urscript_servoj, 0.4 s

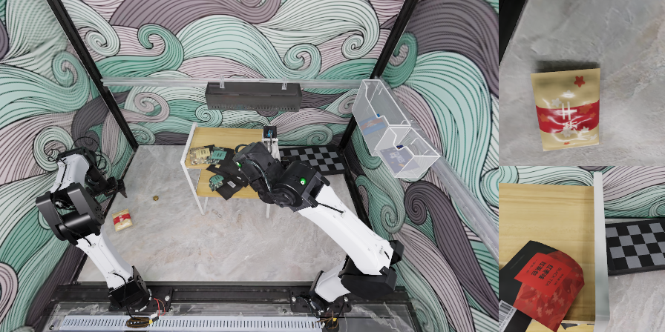R joints 55 86 113 -75 47 37, 279 -112 406, 87 -3 -50, -3 -100 2, 90. L joints 30 117 104 -80 2 -1, 328 488 114, -5 -4 -100, 52 -85 1, 90. Camera -133 -61 873, 65 0 -76, 0 -100 0
servoj([0.9538, 1.4949, 1.9751, -1.3014, 0.8123, 0.6501]) # right
rq_move(0) # right
servoj([0.5151, 2.0411, 1.8137, -1.4024, 0.0279, -0.0159]) # left
rq_move(0) # left

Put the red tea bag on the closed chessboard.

servoj([1.0068, 1.6190, 2.1401, -1.4260, 0.8861, 0.7652]) # right
servoj([0.5304, 2.1211, 1.8372, -1.4487, 0.0195, -0.0145]) # left
